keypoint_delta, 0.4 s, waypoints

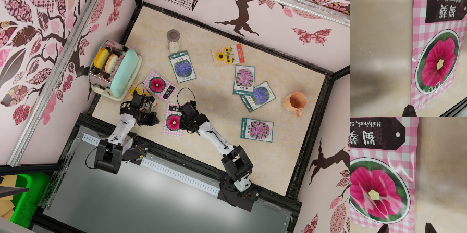R 48 1376 181, -26 96 7, 95 27 -15, 38. L -95 1383 197, 61 79 -8, 78 -61 -12, 0. Camera 1421, 0 99 16, 100 0 0

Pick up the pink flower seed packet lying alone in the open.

R495504503508503492500499493 L512503509505495494505496493
